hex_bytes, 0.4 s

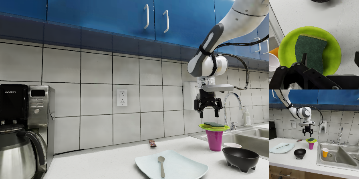R 409 102 742, 3 100 0, -99 3 -10, 88. Camera 417, 0 -8 100, 100 2 0

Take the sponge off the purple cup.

7866D87A17F77F87BE002
